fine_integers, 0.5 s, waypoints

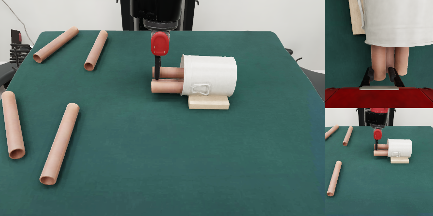R 540 6 41, 19 0 -98, 98 -2 19, 26. Camera 1063 0 404, -73 3 -68, 0 100 3
54027,562,4088,21478,20980,2022,2605

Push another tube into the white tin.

54024,670,4088,21496,21069,1910,4104
